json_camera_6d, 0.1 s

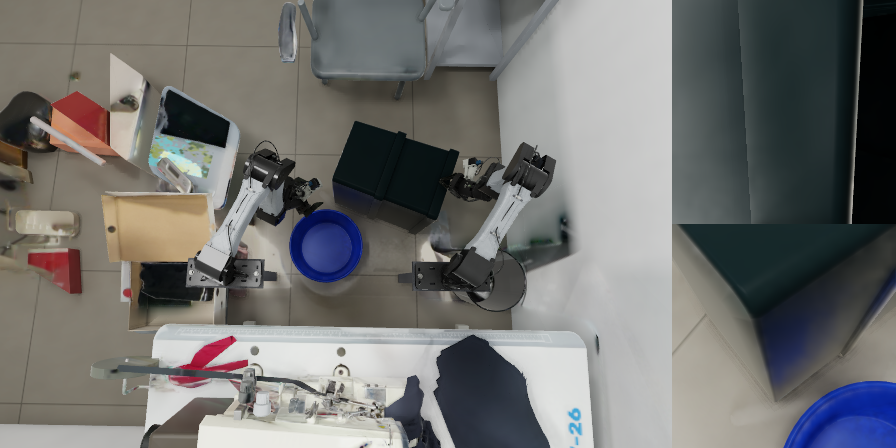R -82 -112 1315, 65 -26 71, 51 84 -16, 89. L 407 -154 1322, -55 -27 79, 69 39 61, 31. Camera 1705, 0 -16 -99
{"right": {"position": [-0.082, -0.112, 1.315], "rotation": [0.562, -0.469, -0.682, 0.514, 0.843, -0.156], "gripper": 0.089}, "left": {"position": [0.407, -0.154, 1.322], "rotation": [0.472, -0.881, 0.022, 0.691, 0.385, 0.612], "gripper": 0.031}}

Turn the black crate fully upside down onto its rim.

{"right": {"position": [-0.082, -0.112, 1.315], "rotation": [0.562, -0.470, -0.681, 0.514, 0.843, -0.158], "gripper": 0.089}, "left": {"position": [0.406, -0.157, 1.314], "rotation": [0.466, -0.885, 0.023, 0.720, 0.394, 0.572], "gripper": 0.027}}
